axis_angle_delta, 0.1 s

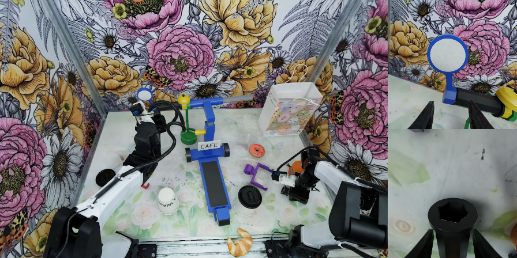R 207 -369 24, -1 2 -100, 87 -50 -2, 49. L 424 215 322, 99 10 -1, 10 -93 35, 44. Camera -109 72 860, 64 -2 -77, -3 -100 0

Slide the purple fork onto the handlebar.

right position: 0.1 -0.1 0.4; gripper: 5.0
left rotation: -0.41 0.91 0.04 0.1; gripper: 4.4
